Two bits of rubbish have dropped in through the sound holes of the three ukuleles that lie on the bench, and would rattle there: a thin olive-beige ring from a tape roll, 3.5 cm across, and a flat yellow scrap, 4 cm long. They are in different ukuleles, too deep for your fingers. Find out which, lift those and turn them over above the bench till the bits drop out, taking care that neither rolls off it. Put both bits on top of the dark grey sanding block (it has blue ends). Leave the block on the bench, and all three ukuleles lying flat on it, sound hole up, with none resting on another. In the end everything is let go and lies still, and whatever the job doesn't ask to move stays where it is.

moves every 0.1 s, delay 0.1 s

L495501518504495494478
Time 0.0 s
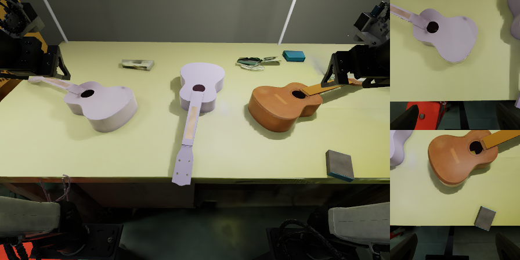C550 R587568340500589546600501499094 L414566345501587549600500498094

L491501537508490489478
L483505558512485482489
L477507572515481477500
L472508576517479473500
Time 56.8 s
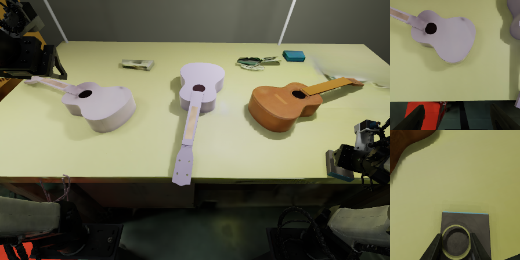C550 R619631332519575564594504467033 L414566345501587550600500498080

R529467519512504486490
R529467519512504486490
R529467519512504486490
R529467519512504486490
R528468519512504486490
R526469518512503487490
R522472516511502488490
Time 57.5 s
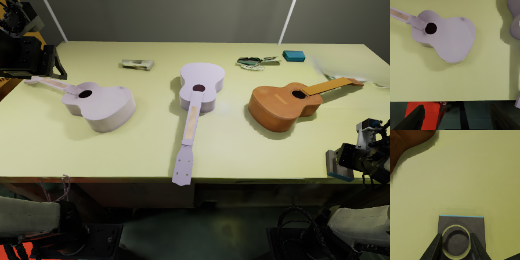C550 R621630333523573565594502465033 L414566345501587550600500498080

R519475515510502490490
R518476514509502490490
R517477514509501490490
R517477513509501491490
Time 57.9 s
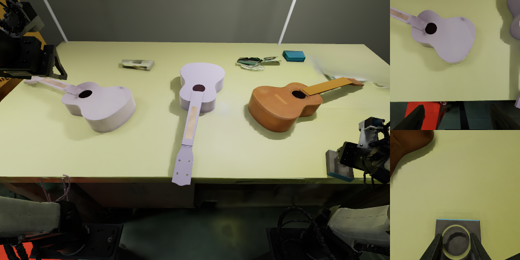C550 R622629333524572565593501464033 L414566345501587550600500498080

R516477514509501491490
R516477513508501491490
R516477513508501491490
R516477514508501491490
R515477514508501491490
R515477514509501491490
R515478513509501491490
R515478513509500491490
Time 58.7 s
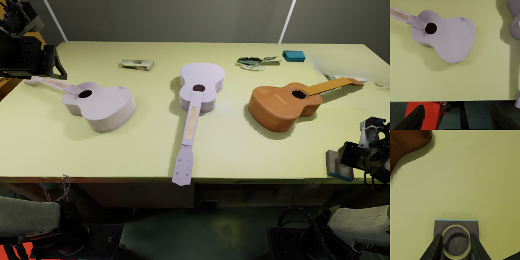C550 R622629333525572565593500464033 L414566345501587550600500498080

R514478514508500491490
R514478514508500491490
R514478513508500491490
R515478513508500491490
R515478513508500491490
R514478513508500491490
R514478514508500491490
R500500500500500500490
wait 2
R503496503
R505494505503500497490
R505494505503500497490
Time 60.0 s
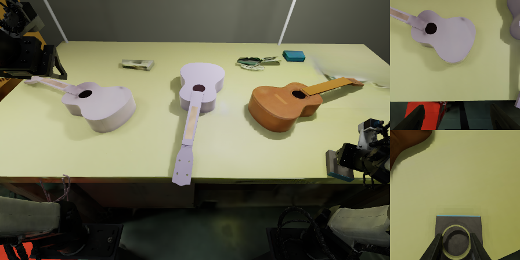C550 R621630332523574563593502464033 L414566345501587550600500498080

R505498505504500497490
R505503506505499497490
R506505507506499497490
R507504507508499496490
R507500509509499495490
R506498510509498494490
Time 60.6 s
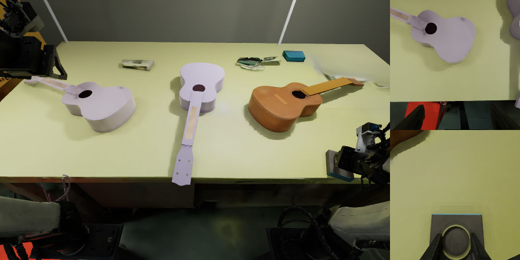C550 R622633332523574563593503463033 L414566345501587550600500498080

R504497509508498495490
R503497506506499496490
R502497505505499497490
R501497505505499497490
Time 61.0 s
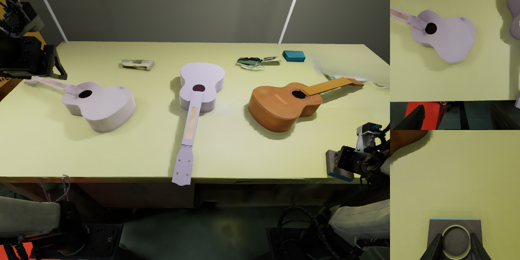C550 R622634333524572566593502463033 L414566345501587550600500498080

R501497505505499497490
R502497504505499497490
R501497504505499498490
R501497504504499498490
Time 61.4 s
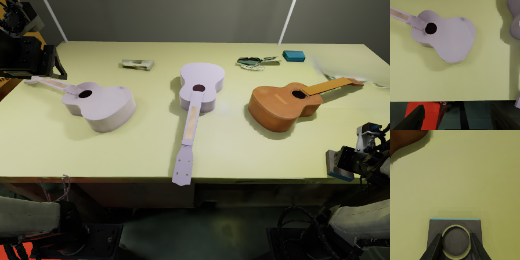C550 R623634333524571566593502463033 L414566345501587550600500498080

R501497505504499498490
R501497505504499498490
R501497504504499498490
R502497504504499497490
R501497505504499497490
R501497504504499498517
R502497504504499498517
R501497505504499497512
R502497504504499497500
